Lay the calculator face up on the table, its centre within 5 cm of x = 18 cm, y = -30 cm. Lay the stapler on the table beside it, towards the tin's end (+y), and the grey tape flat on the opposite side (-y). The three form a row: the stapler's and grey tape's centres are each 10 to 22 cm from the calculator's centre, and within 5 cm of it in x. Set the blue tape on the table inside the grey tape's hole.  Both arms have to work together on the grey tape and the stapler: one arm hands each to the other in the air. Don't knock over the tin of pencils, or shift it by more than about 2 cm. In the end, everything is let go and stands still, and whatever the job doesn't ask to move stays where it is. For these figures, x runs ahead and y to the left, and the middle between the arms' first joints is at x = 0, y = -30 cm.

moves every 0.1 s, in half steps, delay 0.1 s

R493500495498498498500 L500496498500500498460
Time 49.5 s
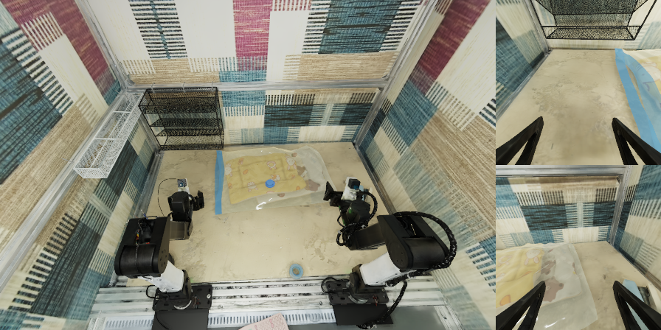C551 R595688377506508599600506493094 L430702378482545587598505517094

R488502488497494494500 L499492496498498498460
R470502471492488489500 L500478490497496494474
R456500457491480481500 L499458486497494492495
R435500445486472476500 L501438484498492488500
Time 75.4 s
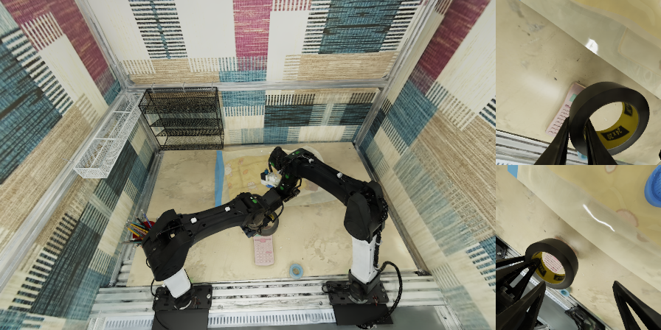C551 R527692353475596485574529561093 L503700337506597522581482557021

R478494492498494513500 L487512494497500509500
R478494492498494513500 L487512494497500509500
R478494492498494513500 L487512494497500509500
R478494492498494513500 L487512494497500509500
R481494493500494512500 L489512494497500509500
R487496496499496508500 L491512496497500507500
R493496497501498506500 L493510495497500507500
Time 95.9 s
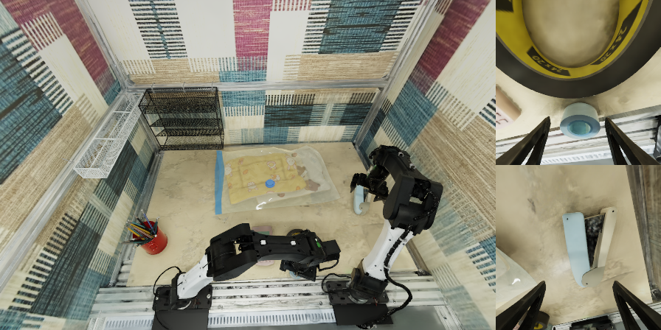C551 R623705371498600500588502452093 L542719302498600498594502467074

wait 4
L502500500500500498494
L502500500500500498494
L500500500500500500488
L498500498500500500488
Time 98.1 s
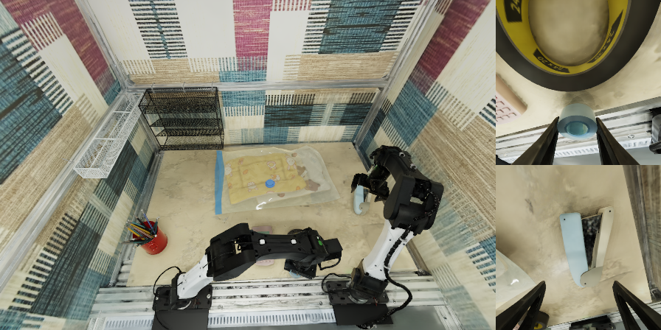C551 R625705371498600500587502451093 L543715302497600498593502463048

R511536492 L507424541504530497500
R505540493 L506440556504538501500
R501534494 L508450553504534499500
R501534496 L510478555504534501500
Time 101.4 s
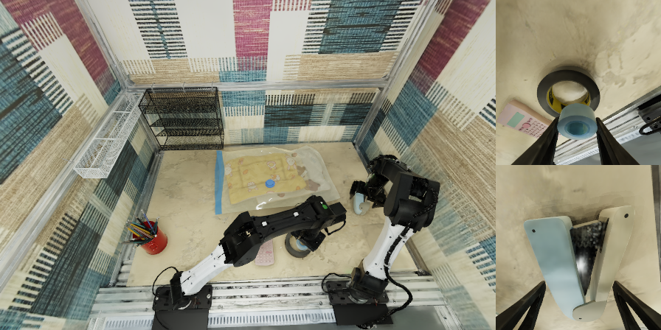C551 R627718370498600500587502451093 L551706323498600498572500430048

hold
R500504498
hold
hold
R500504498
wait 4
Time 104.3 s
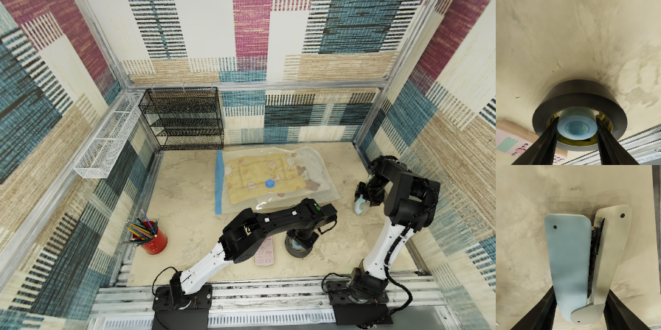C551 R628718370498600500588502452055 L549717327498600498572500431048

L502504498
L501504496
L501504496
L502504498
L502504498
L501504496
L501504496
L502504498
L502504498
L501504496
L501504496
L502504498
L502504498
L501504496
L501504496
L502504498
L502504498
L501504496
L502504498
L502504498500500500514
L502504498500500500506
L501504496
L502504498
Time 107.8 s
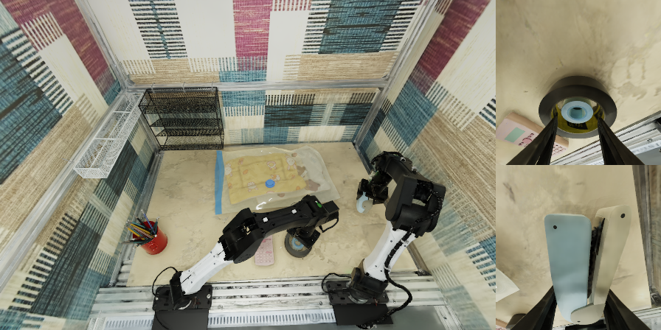C551 R625708367497600502590503456055 L549713327498600498571500430054

R424438528545454512500 L493414507514510467500
R425444534547454512500 L499412514519514458500
R426440540551452511500 L502420522520514454500
R424440542555452510500 L503432528522516451500
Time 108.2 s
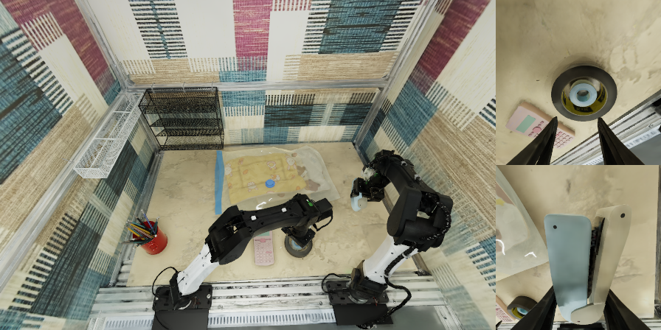C551 R614700366490598515596513474055 L544706327506600501568497427054

R420440543557452512500 L503442530521516449500
R417448537557450512500 L504444532523518447500
R415454534557450512500 L504442534523518445500
R412460530559450514500 L508438535525520445500
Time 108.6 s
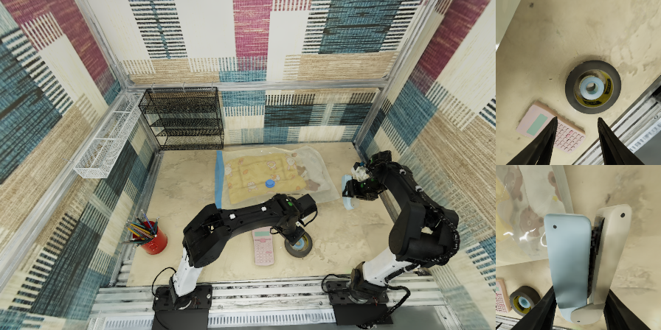C551 R603696365481594529598521496055 L538703329521598506562491422054

R410462531561450513500 L508436535526520444500
R408460531563450513500 L506436533526520444500
R406458533563450513500 L506436531526520444500
R406454533566450515500 L506434531526522444500
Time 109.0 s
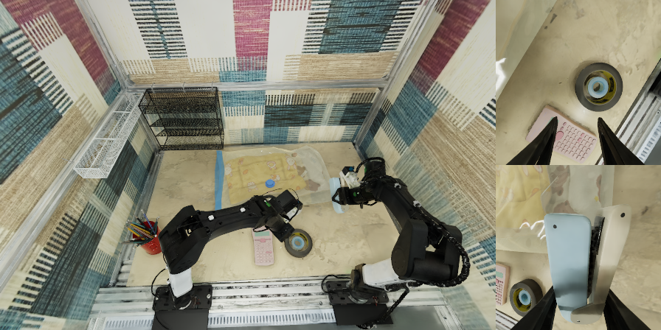C551 R591697363468587539595526520055 L533700333539592511555486418054

R406452531566448515500 L506432531526522442500
R406450529566448516500 L505430530528522442500
R403446528568448516500 L503428528528524444500
R403444526568448516500 L503426526528524444500
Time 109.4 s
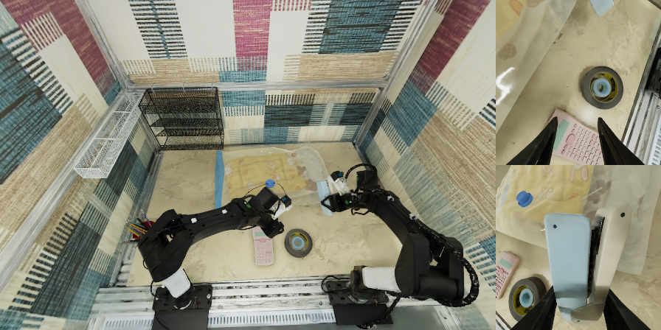C551 R579698361455577546586526543055 L528698337556582513547482414054

R401442524570448516500 L503424526530524444500
R401440524570448518500 L500424524530524444500
R400438520570450518500 L498424523532526443500
R402434518569450522500 L498422521532526443500
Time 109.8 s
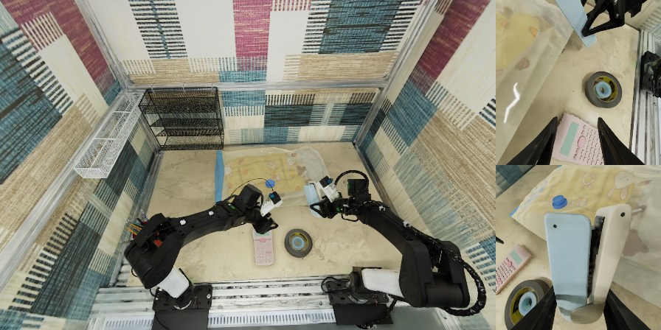C551 R566699359441565547574521564055 L523695341571569514538479410054

R399432516567448524500 L495420519534526443500
R401430514561448532500 L495418517535526445500
R398436510553446535500 L493416516537528445500
R399442502546446540500 L490416514537528445500
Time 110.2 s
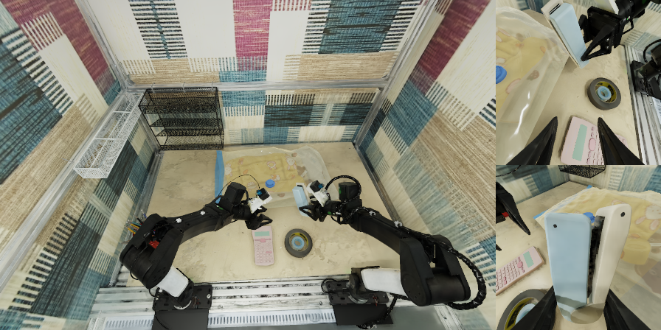C551 R554698358426551544558514581055 L518692346584553514529479407054

R398440496542446543500 L486422513537528447500
R399438490541446545500 L485430509535528449500
R400434488539446548500 L483438507534528451500
R429436490535458538500 L491444497530524462500
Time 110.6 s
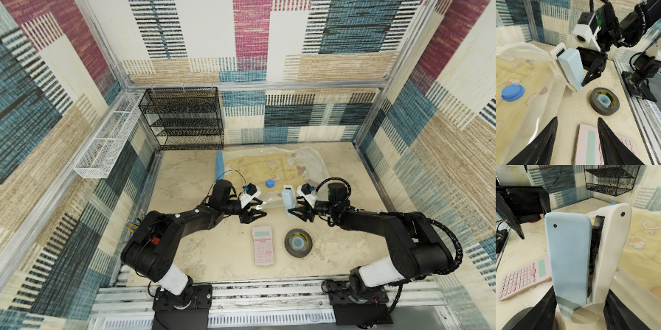C551 R540698357411535530537515592055 L513687350594533513519483403054

R435436489535460538500 L493444495526522465500
R441434490535462536500 L493444493525520467500
R437442487533462535500 L487452496523518469500
R452444490531470527500 L491460494518514476500
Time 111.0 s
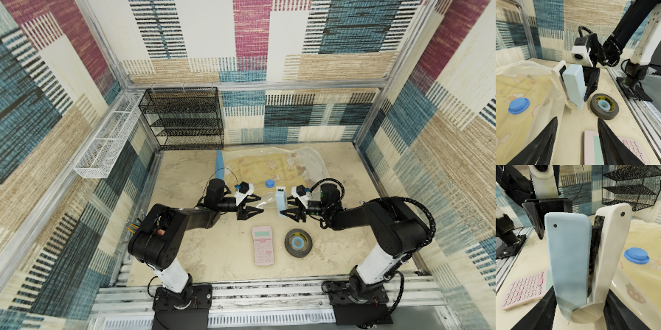C551 R531698355404521518521516596055 L511683352598518508511489401054

R460438495533474526500 L494460489517514481500
R465440496533476525500 L496460489517512483500
R465450496529476523500 L494466489516510485500
R466456492526476522500 L494472491512508486500
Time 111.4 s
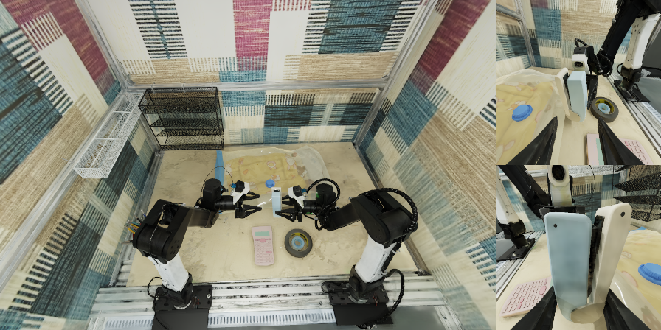C551 R526696355401513510512514598055 L509681353599510506506492401054

R470456493526478520500 L494474489512508488500
R477456494526482518500 L496476489510508488500
R476458492525482516500 L494476489510508490500
R476462492525482516500 L494478491510508490500
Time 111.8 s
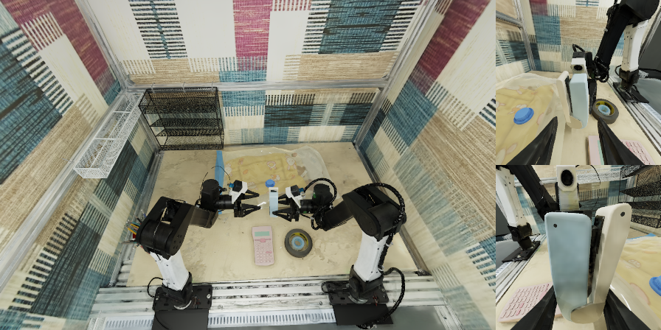C551 R523694354400507504505513599055 L508680353600506504505494400054

R478468492523484514500 L494478491511506492500
R484470493523488512500 L496480491509506492500
R491470494522490510500 L498478488509504494500
R491470496522490510500 L500480488509504494500
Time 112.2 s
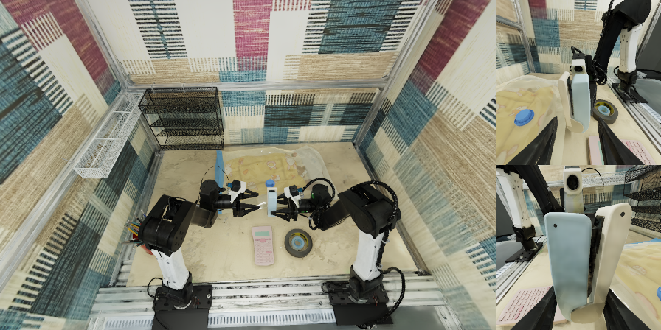C551 R521693354400504501502511599055 L508679354600504503503494400054

R493474495520492509500 L500482488507504495500
R491474497520492509500 L500484488508504497500
R493476497520492509500 L500486488508504497500
R493476497520492509500 L500488488506504497500
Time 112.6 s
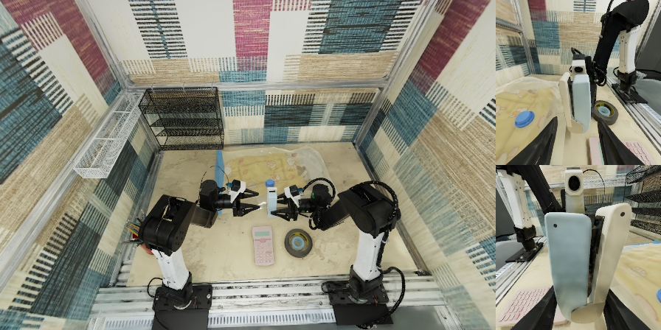C551 R521693354400504501501510599055 L508679354600503503503495400054

R491476497520492509500 L498488488506504497500
R491476497518492507500 L500488488506504497500
R491476497518492507500 L500486490506504497500
R493476497518492507500 L500488490506502497500
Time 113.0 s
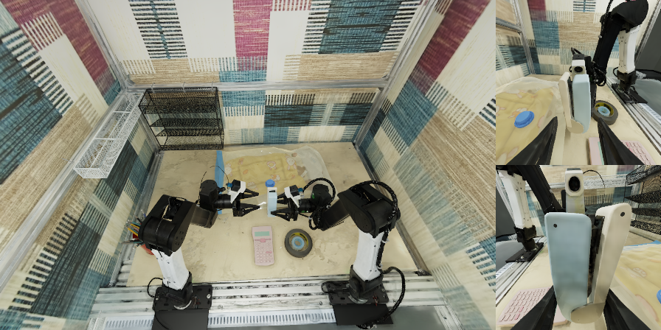C551 R521693354400503500500510599055 L508679354600503503503495400054

R493478497518492507500 L498488490506502497500
R493478497518492507500 L498488490506502497500
R493478497518494507500 L498488490506502497500
R493478497518494507500 L500488490506502497500
R494478499518494507500 L498488490506502497500
R494478499518494507500 L499486492506502497500
R493478497518494507500 L501486492506502497500
R493478497518494507500 L501486492506502497500
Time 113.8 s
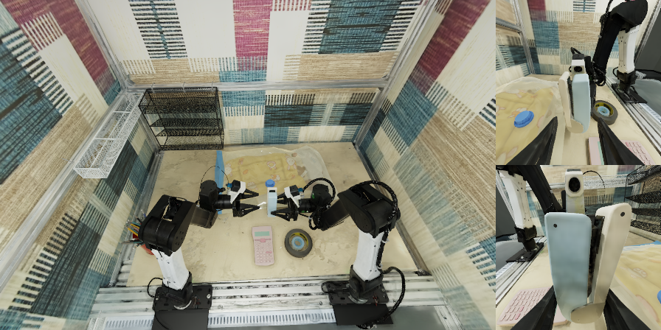C551 R521693353400503500500510599055 L508679353600503503503495400054

R493478497518494507500 L501486492506502497500
R494478499518494507500 L501488492506502497500
R494478499518494507500 L501488492506502497500
R494478499518494507500 L501488492506502497500
R493480497516494507500 L501488492506502497500
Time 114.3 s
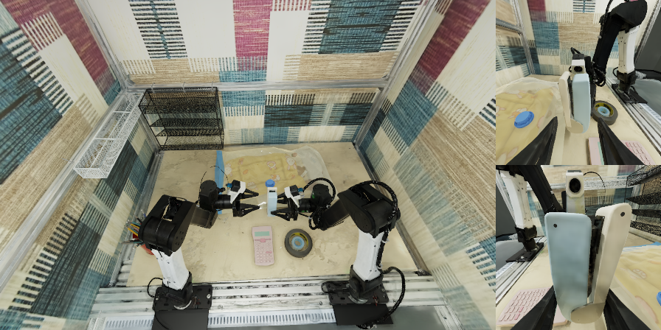C551 R521692354400503500500509600055 L508678353600503503503496400054

R493482497515494505500 L501490492506502497500
R494482499515494505500 L501490492
R494484499515494505500 L501490492
R494484499515494505500 L501490494
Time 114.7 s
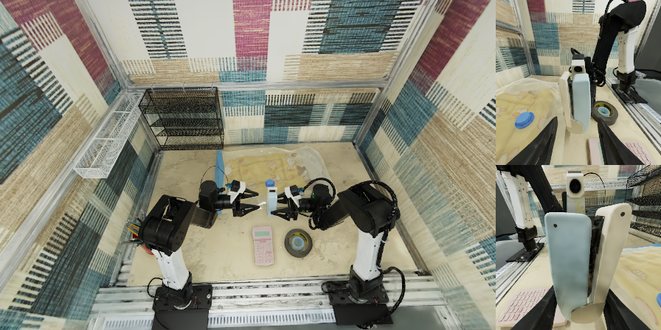C551 R521692354400503499500509600055 L508678353600503503503496400054

R493484497513496506500 L501492494
R493486497513496506500 L501492492
R493486497513496506500 L501492492
R496486499513496506500 L501492494
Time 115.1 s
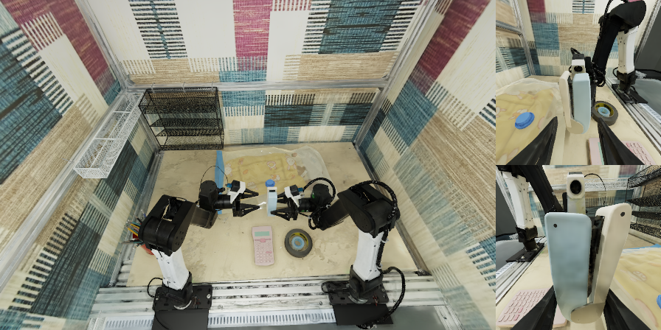C551 R520692353400502499499508600055 L508678353600503503503496400054

R496486499513496506500 L501492494
R496486499513496506500 L501492494
R496486499513496504500 L507492493504502499539
R496486499513496504500 L513492494504502499539
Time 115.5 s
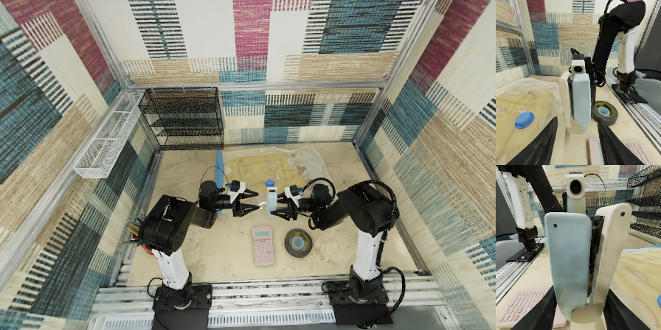C551 R520692353400502499499508600055 L508678353600503503503496400063

R496486499513496504500 L528492495504502499522
R496484499513496506500 L540492499
R496484499515496505500 L549492501
R496484499515496505500 L547490510
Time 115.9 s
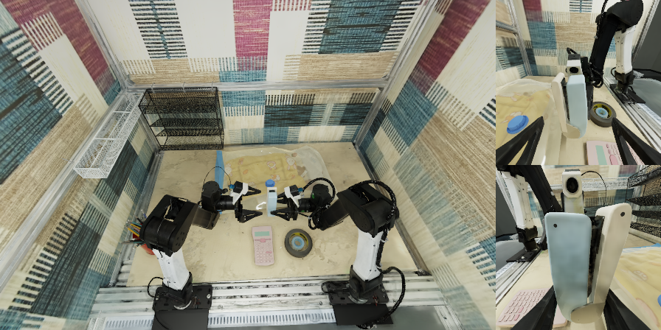C551 R520692353400502499499509600055 L511678351600503500500496400093

R496484499515496505500 L537488514
R496484499515496505500 L529488513504496497500
R496484499515496505500 L526488511504496497500
R496484499515496505500 L526488511
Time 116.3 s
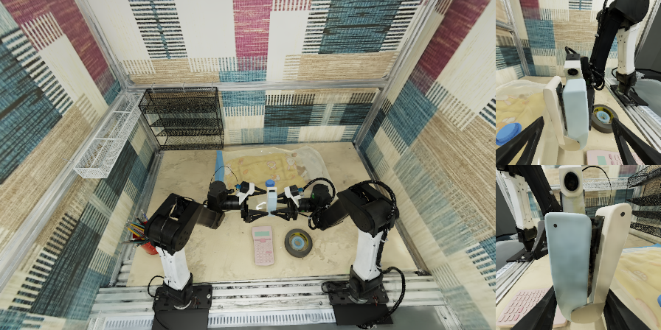C551 R520692353400502499499509600055 L516679351600503500500496400093

R496484499515496505500 L526484509506496497500
R496486499513496504500 L522482510506498497500
R496488499511496502500 L520482509506498497500
R498494498506498501500 L520484511506498497500
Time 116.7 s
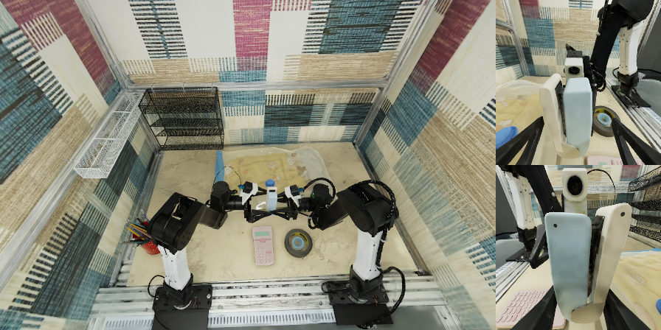C551 R520691353400501498498505600055 L519679352600503500500496400093

R500496500 L516486509
L514486508
L509486506
L509484506
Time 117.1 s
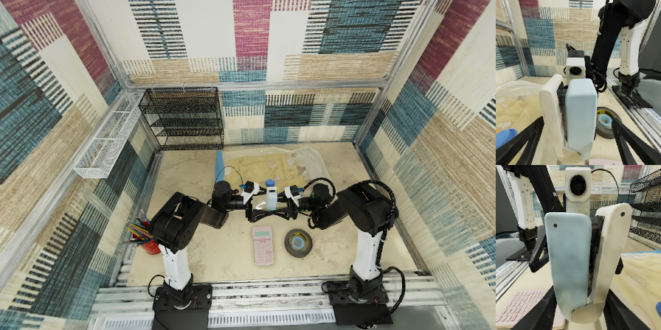C551 R520690353400501497497504600055 L520679352600503500500496400093

L509484506
L509484506
L509484506
L509484506
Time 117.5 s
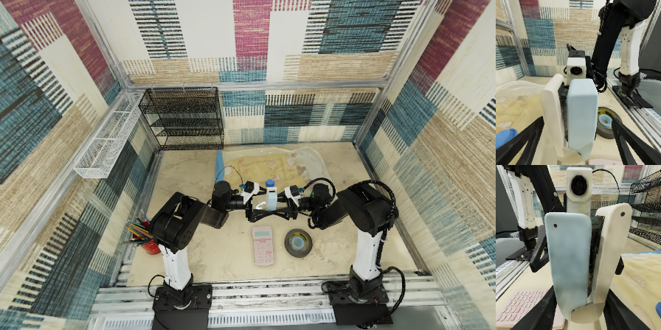C551 R520690353400501497497503600055 L520679352600503500501496400093

L509484506
L507488505
L504492501
L502496500
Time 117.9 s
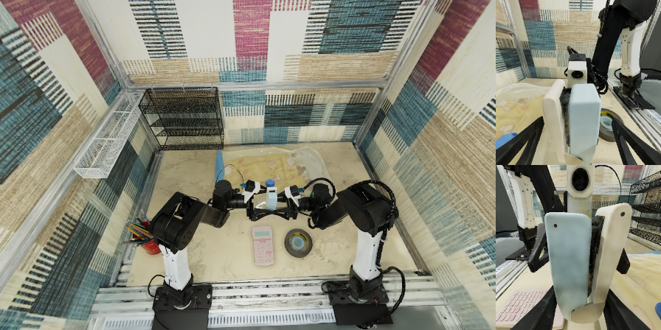C551 R520690353400501497497503600055 L521678353600502501501498400093

L500496500
L500496500
L500496500
L500496500
L500496500
L500496500
L500496500
hold
L500496500
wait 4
L500498500500500500494
L500498500500500500494
L500498500500500500488
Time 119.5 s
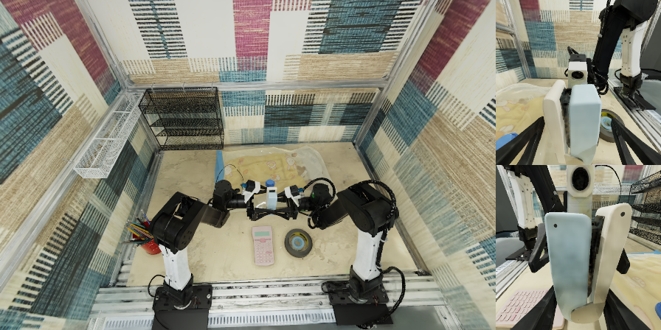C551 R520690353400501497497503600055 L521678353600502501501498400089

L500498500500500500488
L500498500500500500488
L500498500500500500488
L500498500500500500488
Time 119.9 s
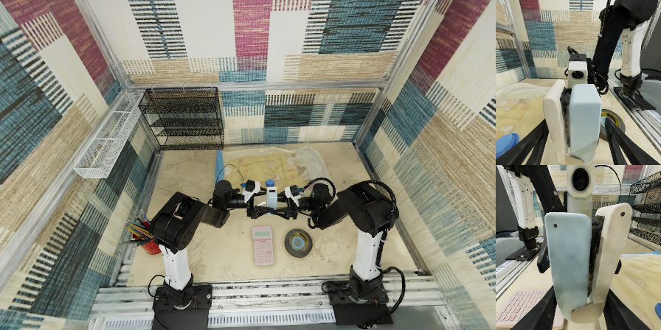C551 R520690353400501497497503600055 L521678353600502501501498400072

L500498500500500500488
L500498500500500500488
L500498500500500500488
L500498498500500500488
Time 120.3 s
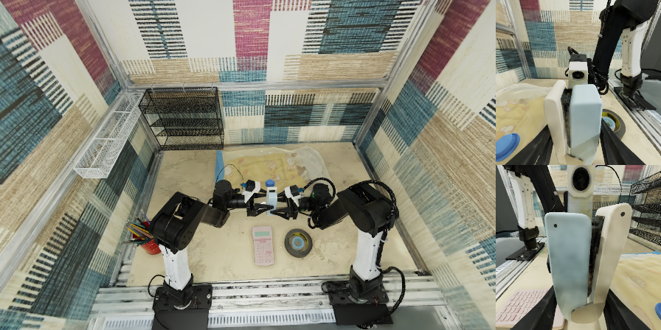C551 R520690353400501497497503600055 L521678353600502501501498400055

L500500498500500500488
L500500498500500500494
L500500498500500500494
L500500498500500500494
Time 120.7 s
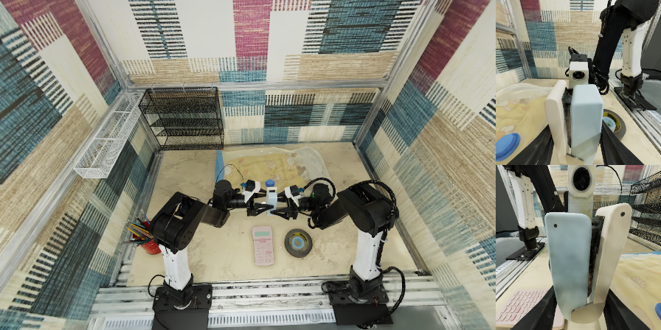C551 R520690353400501497497503600055 L521678353600502502502498400054

L500500498500500500504
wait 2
R500500500500500500540
R500500500500500500540
R500502500500500500525
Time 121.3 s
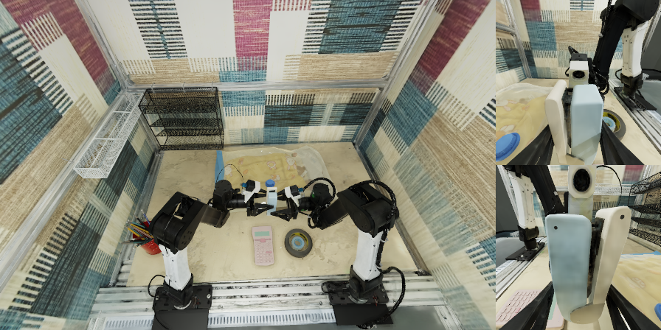C551 R520690353400500497497502600080 L521678353600502502502497400054

R500506498
R500508498
R500508498
R502508498 L495498497
R502508498 L491498497
R506508499 L479498496500500502500
